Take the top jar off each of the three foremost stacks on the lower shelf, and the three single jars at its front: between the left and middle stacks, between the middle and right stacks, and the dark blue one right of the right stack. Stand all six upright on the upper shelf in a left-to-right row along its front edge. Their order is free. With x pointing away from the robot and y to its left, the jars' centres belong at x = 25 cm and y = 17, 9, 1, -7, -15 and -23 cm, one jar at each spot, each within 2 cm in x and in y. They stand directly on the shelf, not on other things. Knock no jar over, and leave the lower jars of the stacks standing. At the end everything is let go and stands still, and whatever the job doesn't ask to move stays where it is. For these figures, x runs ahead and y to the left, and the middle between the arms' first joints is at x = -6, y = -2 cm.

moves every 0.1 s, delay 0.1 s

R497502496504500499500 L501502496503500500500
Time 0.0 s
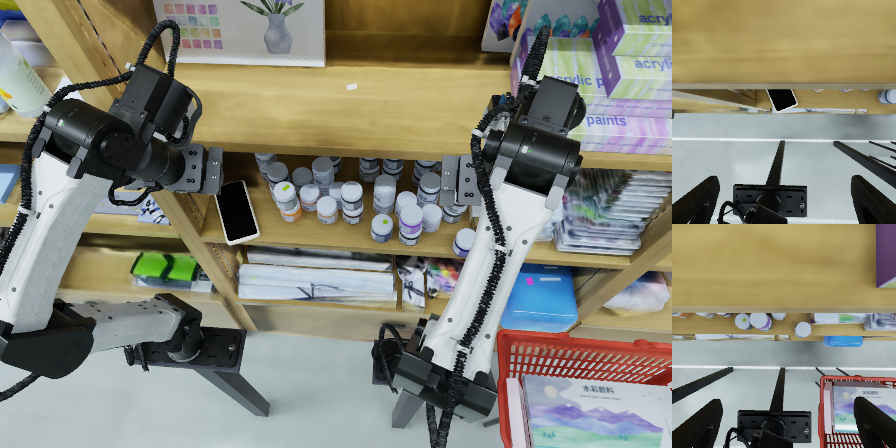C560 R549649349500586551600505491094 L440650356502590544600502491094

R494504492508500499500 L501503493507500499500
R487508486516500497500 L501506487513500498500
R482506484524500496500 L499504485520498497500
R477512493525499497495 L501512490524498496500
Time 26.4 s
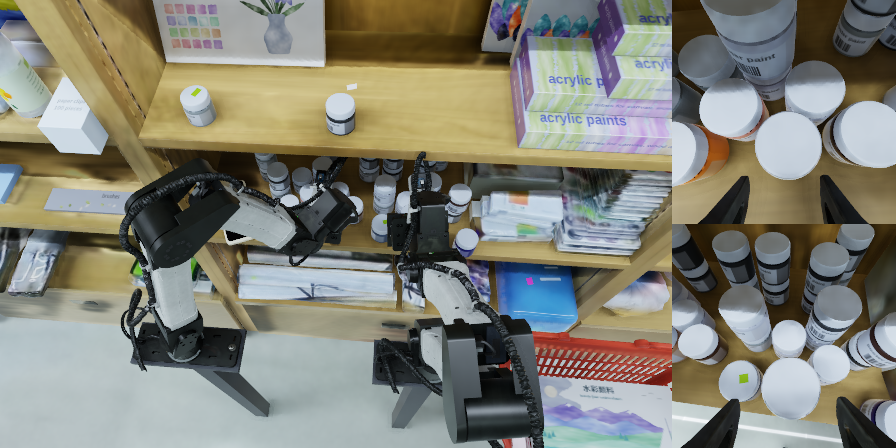C560 R532710374496563578600503503069 L487727382508575566599503484051

R500508505 L506501509502499497500
R500508504 L507500508502500497500
R500507504500500500500 L506501508502500497500
R500507504 L505502508502500497500
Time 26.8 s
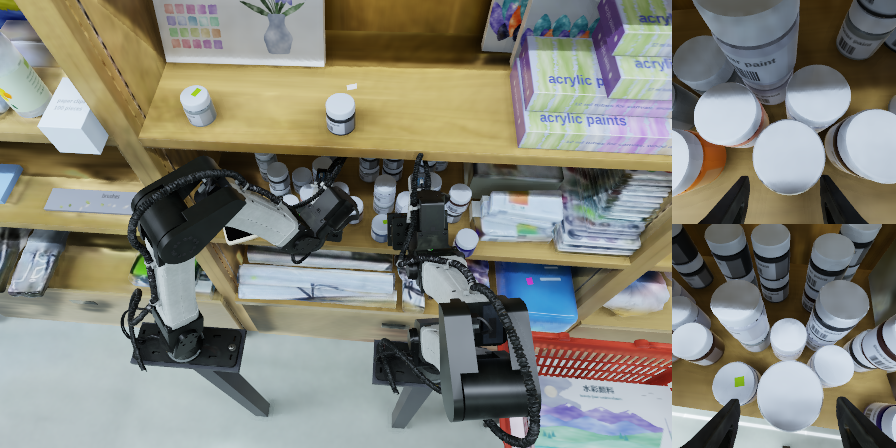C560 R532712375496564577600503503069 L487728384507575566599503485051

R500507505499500500500 L506503509503500497500
R500508505 L506502509503500497500
R500507505 L506502509502500497500
R500504506 L505501508502500497500
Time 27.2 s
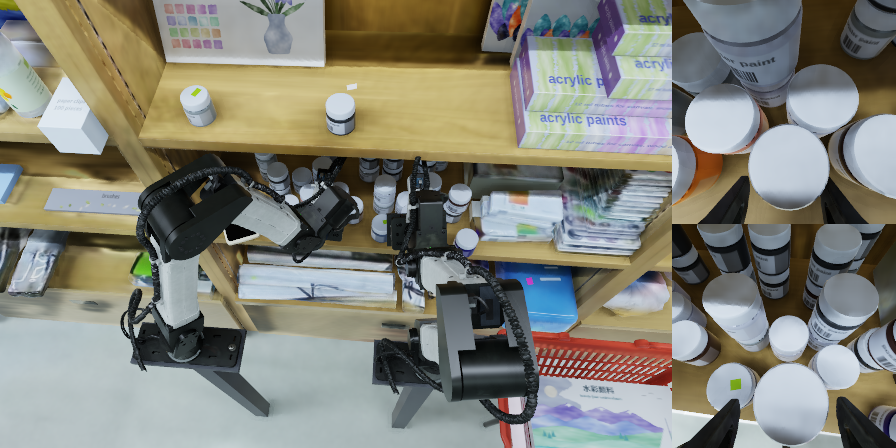C560 R532715376496566575600503503069 L487730385507575566599504485051

R500504505500500500500 L505500508502500497500
R500506504 L504501507502500498500
R500506503499500500500 L504502506
R500504502 L504501505502500498500
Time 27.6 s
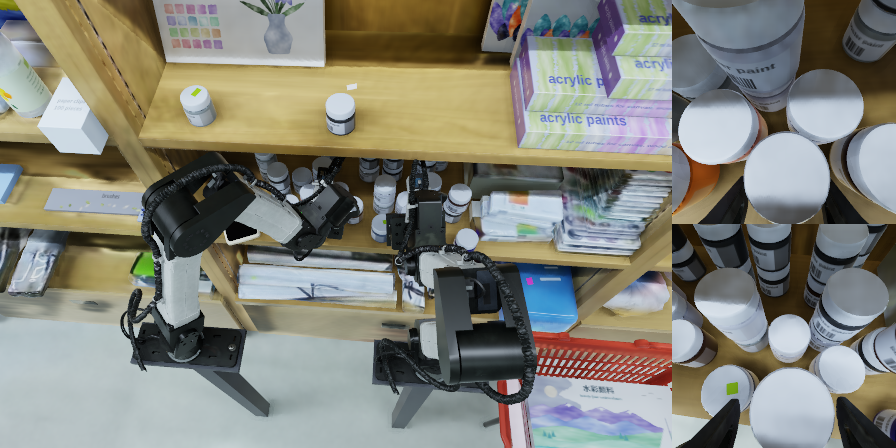C560 R532717377496566575600503503069 L488731387507575566599503486051

L504499504502500498500
L504498504503500498500
L504498504503500498500
L503498504503500498500
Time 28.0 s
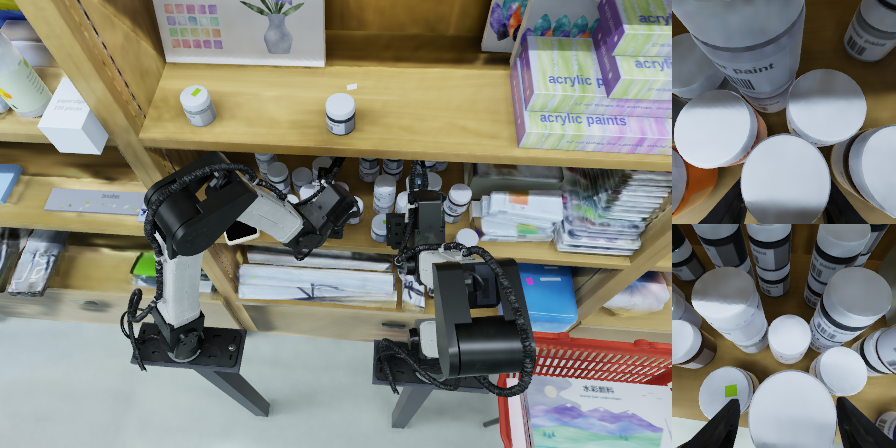C560 R532718377496566575600503503069 L488731387507575566599503486051

L502498503
L501498502
hold
hold
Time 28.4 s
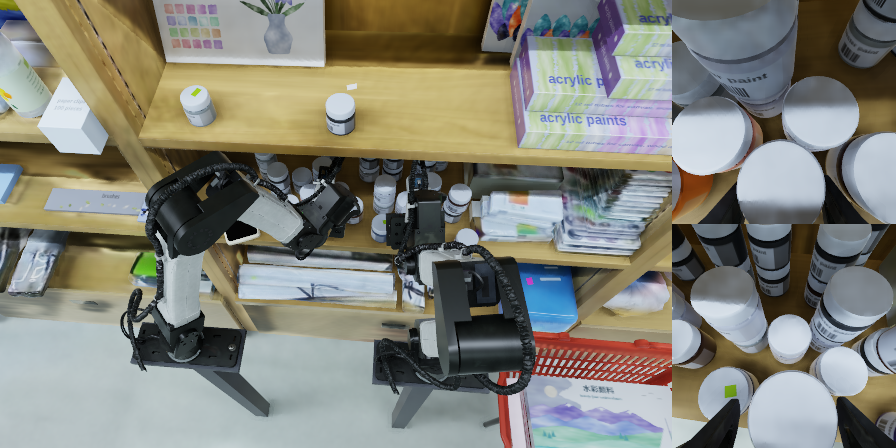C560 R532718377496566575600503503069 L489731388508574567599502485051

hold
L498501499
L497502499
L497502499
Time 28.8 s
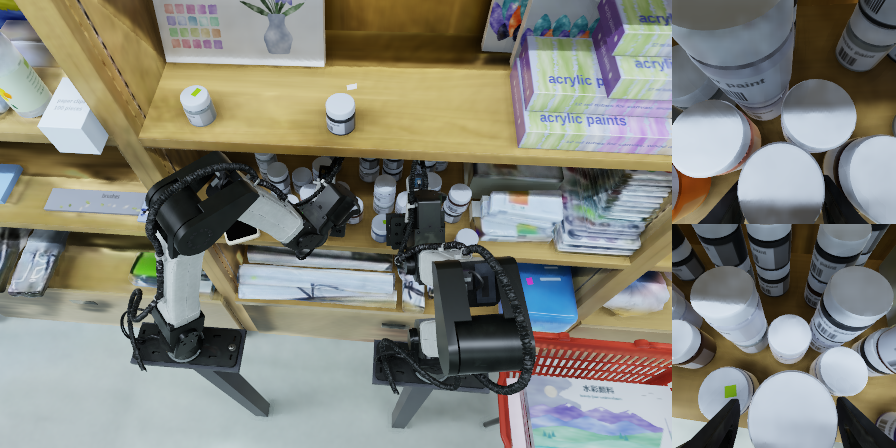C560 R532718377496566575600503503069 L489730388509573568599501485051

L497502499
L497502498
L497502498
L498502498
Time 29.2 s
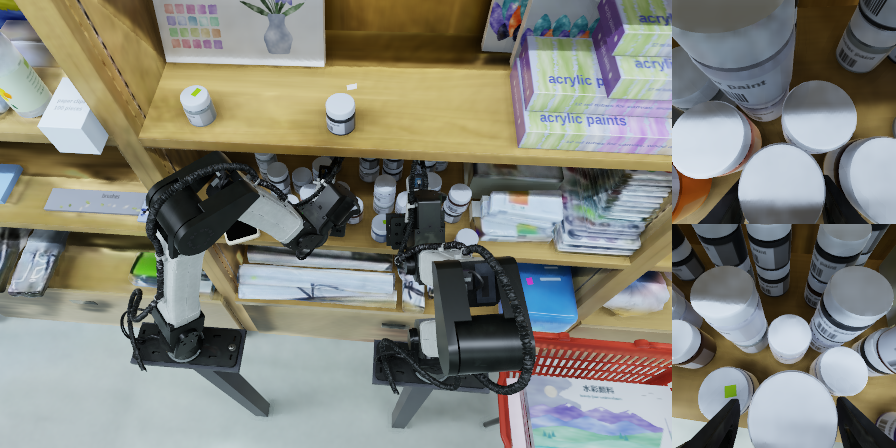C560 R532718377496566575600503503069 L489730389509573568599501486051

L499501498
hold
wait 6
R500500500500500500460 L499501499499500500460
R500500500500500500460 L499501499499500500460
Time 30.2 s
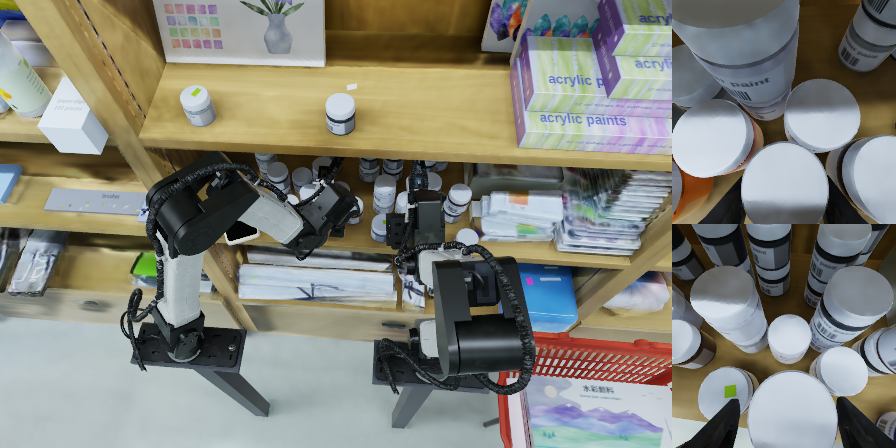C560 R532718377496566575600503503060 L489731389508573568599502486049

R500500500500500500460 L499501499499500500460
R500500500500500500460 L499501499499500500460
R500500500500500500460 L499501499499500500460
R500500500500500500460
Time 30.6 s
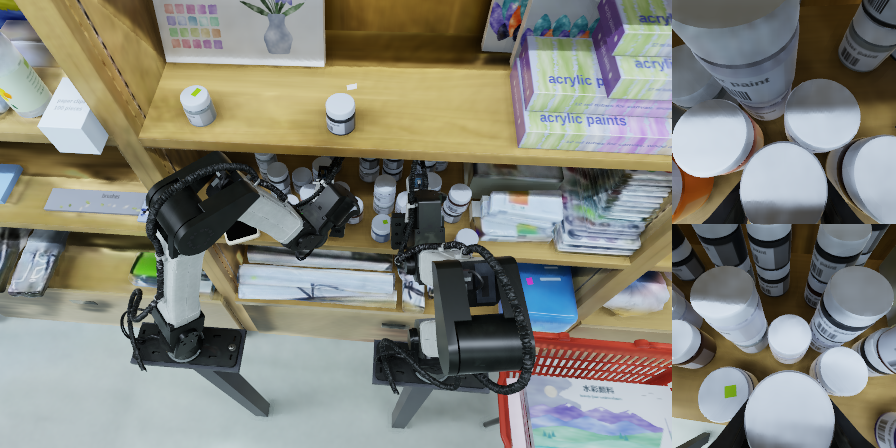C560 R532718377496566575600503503047 L489731389508573568599502486047

R500495499 L499496498
R500491498 L499492497
R500483495 L499484494
R500474493 L499475491
R500476496 L499475494
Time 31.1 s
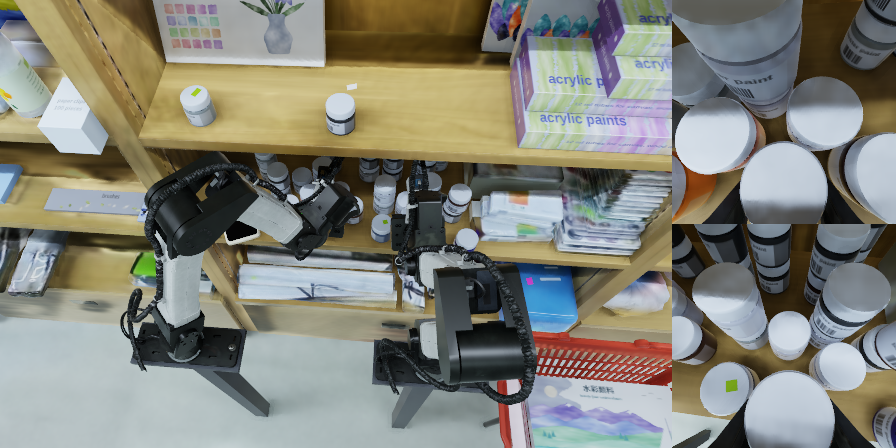C560 R532717376496567574600503503047 L488730388507574567599503486047

R500482500 L503478497502500497490
R500489503 L506482501503500496490
R500489504 L507484502503500496490
R500487507 L508483503503500495490
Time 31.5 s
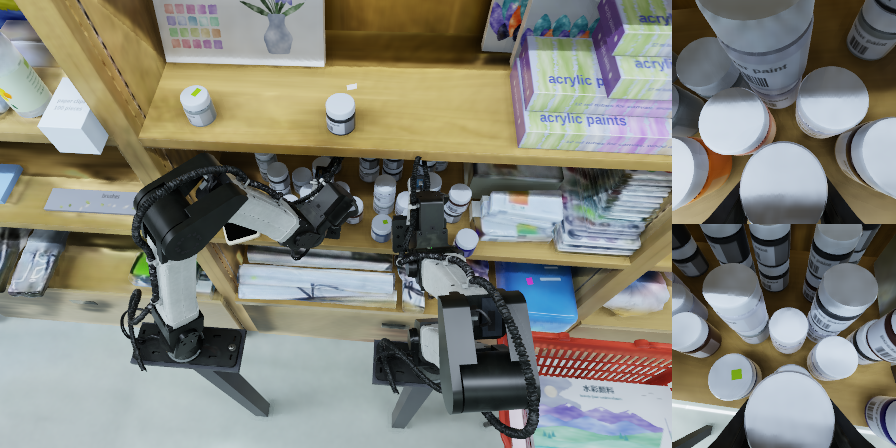C560 R532715374496568573600503503047 L486729386505576565599506486047

R500486507 L509482504504500495490
R500489505 L509483504504500495490
R499494502 L507487504503500496490
L505492503502500497490
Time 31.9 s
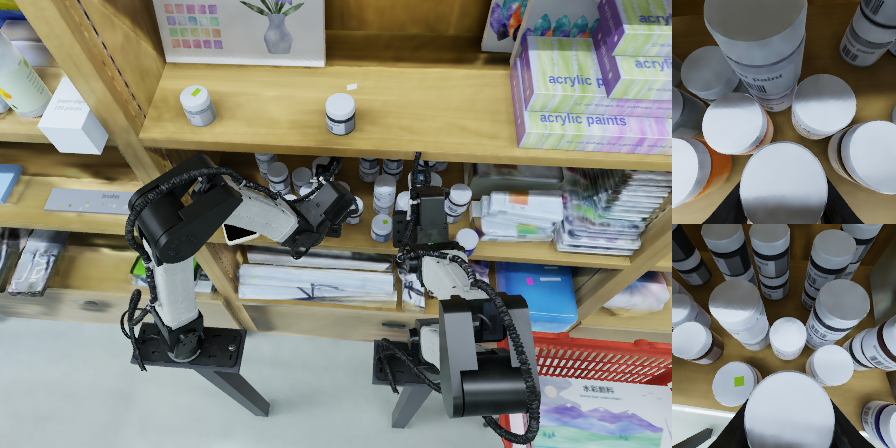C560 R532712375496567574600503503047 L487726386507575566599504486047

L503496503
L503497503
L503497503
L503497503
L503497503
L503497503
L503497503
